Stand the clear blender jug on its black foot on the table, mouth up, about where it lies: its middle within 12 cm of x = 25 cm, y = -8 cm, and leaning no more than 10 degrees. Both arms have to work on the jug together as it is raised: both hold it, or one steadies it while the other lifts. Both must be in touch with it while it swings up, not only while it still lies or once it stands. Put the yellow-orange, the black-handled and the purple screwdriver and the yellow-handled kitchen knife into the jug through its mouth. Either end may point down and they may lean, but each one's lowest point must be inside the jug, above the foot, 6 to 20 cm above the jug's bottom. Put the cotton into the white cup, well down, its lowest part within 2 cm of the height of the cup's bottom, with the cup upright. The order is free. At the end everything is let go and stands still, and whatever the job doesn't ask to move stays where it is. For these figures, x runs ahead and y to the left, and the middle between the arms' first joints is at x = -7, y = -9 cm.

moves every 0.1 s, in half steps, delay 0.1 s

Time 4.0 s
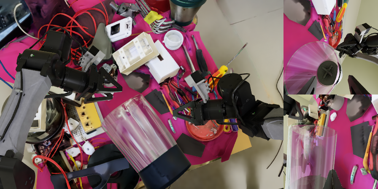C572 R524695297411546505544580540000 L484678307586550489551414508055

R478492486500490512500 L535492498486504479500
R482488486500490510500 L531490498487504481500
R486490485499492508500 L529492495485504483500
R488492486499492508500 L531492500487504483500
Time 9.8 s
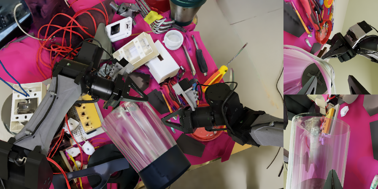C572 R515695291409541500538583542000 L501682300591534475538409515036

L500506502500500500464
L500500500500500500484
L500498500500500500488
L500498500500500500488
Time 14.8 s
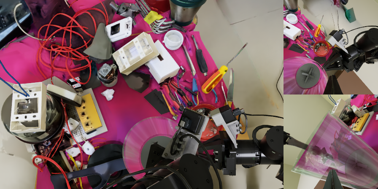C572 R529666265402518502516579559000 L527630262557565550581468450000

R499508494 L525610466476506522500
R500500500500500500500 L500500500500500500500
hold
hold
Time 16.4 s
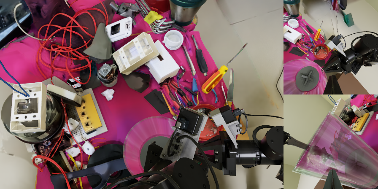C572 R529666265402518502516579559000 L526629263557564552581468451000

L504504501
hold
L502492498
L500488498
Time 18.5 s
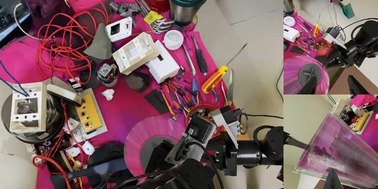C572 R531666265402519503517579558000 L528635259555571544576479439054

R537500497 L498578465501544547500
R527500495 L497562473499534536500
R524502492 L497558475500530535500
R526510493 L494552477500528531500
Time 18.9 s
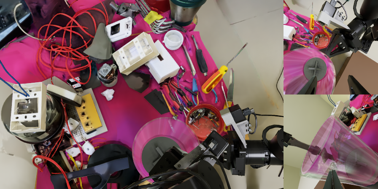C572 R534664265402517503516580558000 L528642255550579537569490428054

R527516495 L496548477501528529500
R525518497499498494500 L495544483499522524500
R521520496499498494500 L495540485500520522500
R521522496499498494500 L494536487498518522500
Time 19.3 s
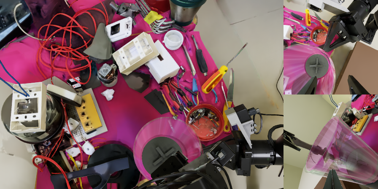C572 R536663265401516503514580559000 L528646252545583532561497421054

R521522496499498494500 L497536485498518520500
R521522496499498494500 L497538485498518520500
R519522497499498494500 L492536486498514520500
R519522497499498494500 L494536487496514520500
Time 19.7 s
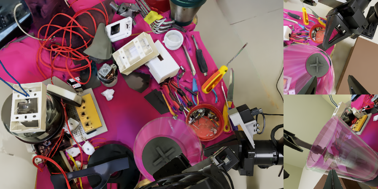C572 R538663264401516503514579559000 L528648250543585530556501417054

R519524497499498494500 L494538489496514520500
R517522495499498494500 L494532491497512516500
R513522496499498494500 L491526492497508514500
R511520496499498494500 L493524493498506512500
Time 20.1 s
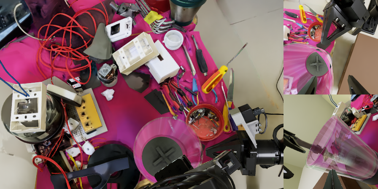C572 R539663264401516502514579559000 L529650250541587529553503416054

R511520498 L493522493498506512500
R511520498 L493522495498506510500
R509518498 L493522497498506510500
R505512497 L494520497496504509500
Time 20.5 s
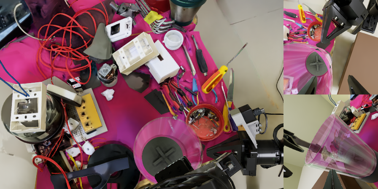C572 R540665264402518502516579559000 L528650249540587528552504415054

R502506498 L494520497497502507500
L496516499497500506500
hold
hold
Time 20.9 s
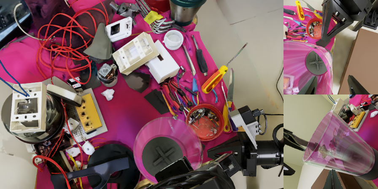C572 R540666264402519501516579559000 L528653249537589527551505414054

hold
L501512504
L505526507502498498500
L508538512
L515530517506498491500
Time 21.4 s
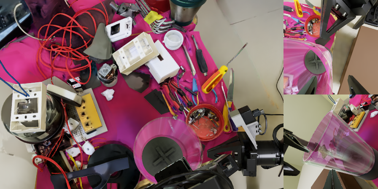C572 R540666264402519501516579559000 L527660248533591525551505414054

L520506522509498483500
L521490520512498482500
L519478518512498480500
L517472517512498480500
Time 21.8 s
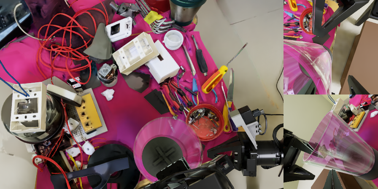C572 R540666264402519501516579559000 L529667249533591525551505414054

L513472517512498482500
L511472516511498484500
L509468516511498484500
L507468516511498484500
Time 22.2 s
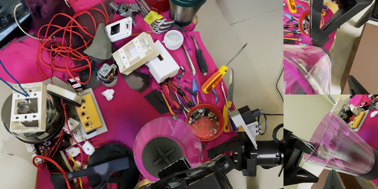C572 R540666264402519501516579559000 L530669250535590526551505414054

L505472515509498485500
L503474515508496487500
L503474515508496489500
L502474513508496489500
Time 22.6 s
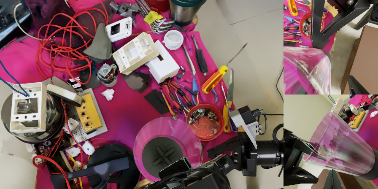C572 R540666264402519501516579559000 L530668250537589526551505414054

L502476513508496491500
L500476512506496491500
L500476512506496491500
L500476510506498491500
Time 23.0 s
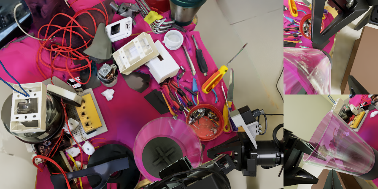C572 R540666264402519501516579559000 L531668251537589527551505414054

L500478510505498493500
L500480510505498495500
L499488508
L499494506
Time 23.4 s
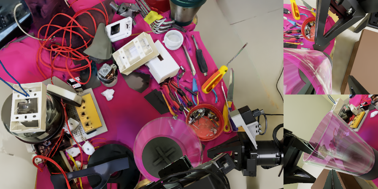C572 R540666264402519501516579559000 L531666251540587528551504414054

L499496504
L500496502
L500496502
hold
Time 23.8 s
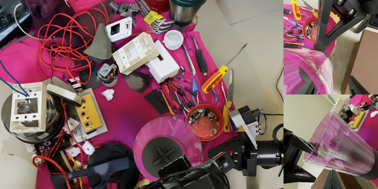C572 R540666264402519501516579559000 L531666252540587529552505414054

hold
hold
L502496500500500498460
L502496500500500498460
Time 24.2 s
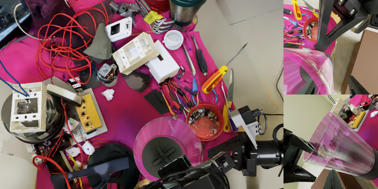C572 R540666264402519501516579559000 L531666252540587529552505415035

L502496500500500498465
L505496497498500498485
L505496493498502498489
L507496495498502498489
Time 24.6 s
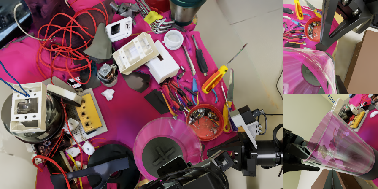C572 R540666264402519501516579559000 L530665253539587530553506415012

L505496495498502498489
L505496497
L505496497
L505496497
L504492499
L504488501
L504472503
L503458505
L502446511
L501436518507498497490
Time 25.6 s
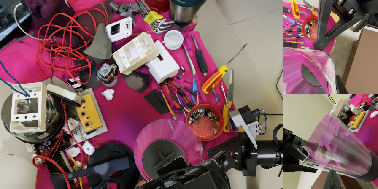C572 R540666264402519501516579559000 L530664250539589524551501414012

L499434526511496494490
L500432535516496493490
L504440535520496492490
L505446540522496490490
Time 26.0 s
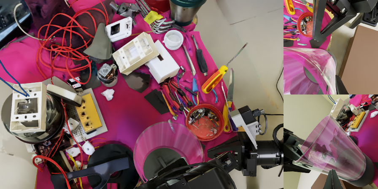C572 R540666264402519501516579559000 L530661248537591519550498413011

L504452542524494490490
L506452544524494490490
L506452542524494490490
L508452544525494488490
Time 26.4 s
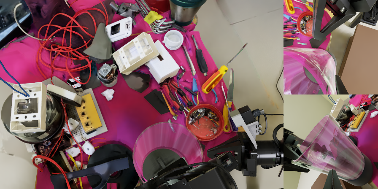C572 R540666264402519501516579559000 L529661248536591519550498413011

L508454542525496488490
L507460538522496490490
L506466532520496492490
L506470522516498493490
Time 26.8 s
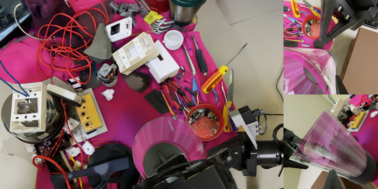C572 R540666264402519501516579559000 L529658252537589525552502414011

L508476512511500494490
L505480505507500495490
L504486499
L502490498
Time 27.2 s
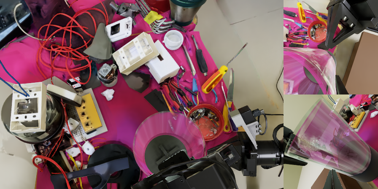C572 R540666264402519501516579559000 L530656254539588529552505415011

L501492496
L501492496
L500492498
R522518512505504493540 L495476503
R542536526513508484540 L489460506
R554548528516508479536 L486452508
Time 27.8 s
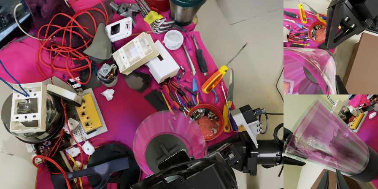C572 R543666268402519507520577560039 L530652254540587530552505415011

R523562529515502472511 L470466507
R488572530514500468506 L454492508495502507490
R466570538514500468500 L438512507491502515490
R448552549518506471500 L421514497489502514490
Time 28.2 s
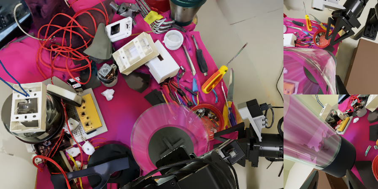C572 R545678273406533512533572561049 L528645257543584533553506415011

R434516559528508479500 L413508486492502511490
R420496566534508484500 L409504477493504505490
R439488556529508489500 L435500478494506501490
R439494554527510489500 L446502484494506499490
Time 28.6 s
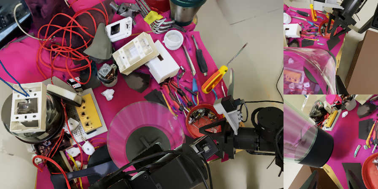C572 R536684280412544517543562565049 L513644256538587532554507416011

R433498553527510487500 L453508489494508497490
R416506555525510484500 L447518490492508499490
R434500547523508488500 L457520488492506500490
R436498547523510488500 L453518489494506501490
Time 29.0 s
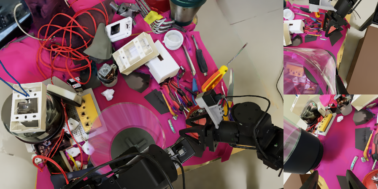C572 R527687286416550523550554567049 L505643256539586532554507416011

R430500548523510486500 L450518486494506499490
R415508551524510482500 L439518487492508499490
R434506538519506485500 L455518490492506499490
R438512537517508483500 L463518491494508501490
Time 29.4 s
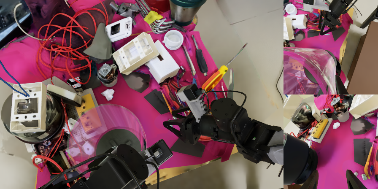C572 R517688292420552531556545569049 L495642255539586533555507417011

R436518539518510481500 L472522489492508500490
R419528542517510475500 L468526486490508500490
R442528528512508478500 L476528487490508500490
R446532528513508476500 L482526486490508500490
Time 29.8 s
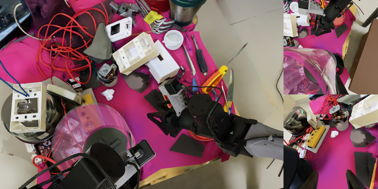C572 R506689299425554538562537569049 L489642255539586534555508417011

R445536530513510472500 L488526488490508500490
R426542537516510470500 L488528488490508500490
R445538522511506474500 L492528488488508500490
R449542521511508472500 L498528489488508500490
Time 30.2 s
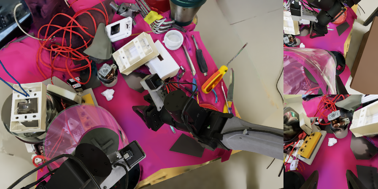C572 R496691305430556545567529568049 L486641255538586534555509417011

R447544525512510470500 L506526489488508498490
R433544530514510470500 L510526490488508498490
R450544517509506471500 L510526488488508498490
R463546511508506471500 L510526490488508498490
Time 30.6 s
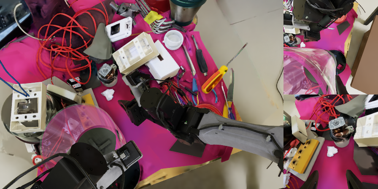C572 R486694310437558551572520566049 L485642254538586533554508416011

R471544511508506471500 L510524492490506498490
R468540510509506473500 L509514496494504497490
R473542503507504475500 L508506500
R480542498504502476500 L507500503
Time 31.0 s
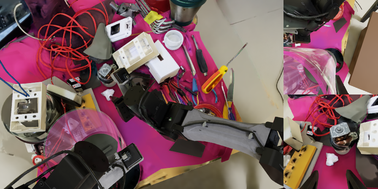C572 R481696313442560555575514564049 L486645253539588528552504415011

R484540497504502476500 L507496505
R486536497504502478500 L505496505
R484534497504502480500 L502498502
R485536495504500480500
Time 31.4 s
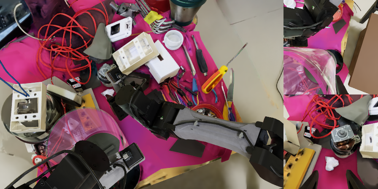C572 R478697315445561557577510563049 L487645253540587529552505415011

R485536493504500480500
R490536490504500480500
R494534487501498482500
R497532485501498484500
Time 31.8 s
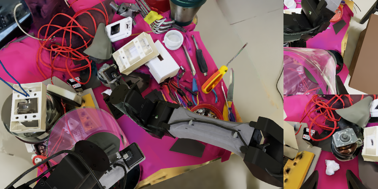C572 R476698316447561559578508562049 L487645253541587529552505415011

R496530487501498484500
R496530487501498486500
R496528487501498486500
R501528486500498488500
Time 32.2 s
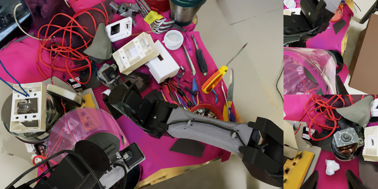C572 R476699316448562559578506563049 L487645253540587529552504415011

R502520490500498490500
R500508498
hold
R499496504
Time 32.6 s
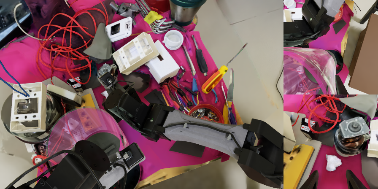C572 R476702314451565558577502563049 L487645253540587529552505415011

R502498502
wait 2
R497514507
R493528513
R490542519
R488544520
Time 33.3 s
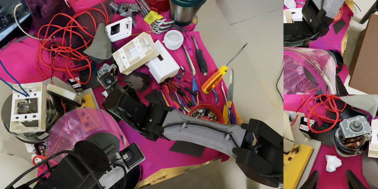C572 R476706314452567557577501563049 L487645253541587529552505415011

R484530519503500507500
R482510521504500509500
R481498525504500511500
R481494525504502513500
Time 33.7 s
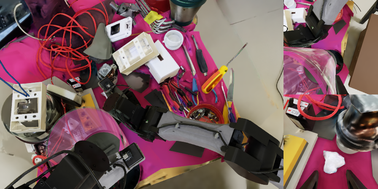C572 R475713314454568557577499564049 L487645253541587529552505415011

R483496525504502511500
R487504524502502511500
R490502522502502509500
R494504521502502509500
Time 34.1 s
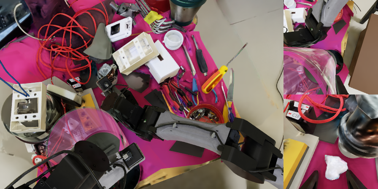C572 R474713316452566558577500564049 L486645253540587529552504415011

R494508521501502506500
R496508520501500506500
R499508518
R501506516
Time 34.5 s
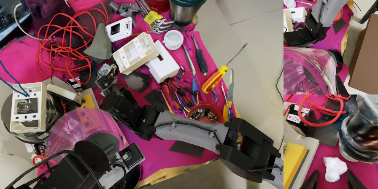C572 R473713316452565558577500564049 L486645253540587529552504415011

R501508514
R500508512
R500508510
R501508504
